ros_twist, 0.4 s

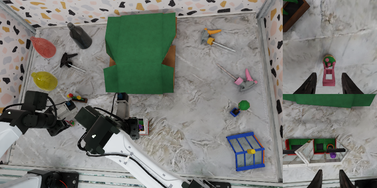R 223 -52 167, 26 -10 -96, 1 -99 11, 30. L 242 264 65, 9 -11 -99, -75 -67 1, 41. Camera 146 -210 844, 27 18 -95, 4 -98 -17

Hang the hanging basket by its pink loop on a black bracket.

right_twist: {linear: {x: 0.000, y: -0.001, z: 0.000}, angular: {x: 0.00, y: 0.00, z: 0.00}}
right_gripper: {position: 0.030}
left_twist: {linear: {x: 0.000, y: 0.000, z: 0.000}, angular: {x: 0.00, y: 0.00, z: 0.00}}
left_gripper: {position: 0.041}
